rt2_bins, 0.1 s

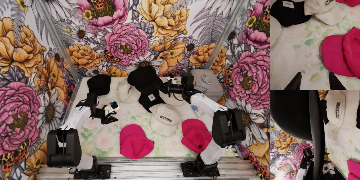R 423 -87 243, 36 90 -22, -19 -16 -97, 5. L 281 184 125, 17 -72 -67, -97 -26 3, 49. Camera -133 58 866, 65 0 -76, -2 -100 -1

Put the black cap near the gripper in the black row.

0 128 128 128 128 128 128 255 127 127 130 127 114 123 119
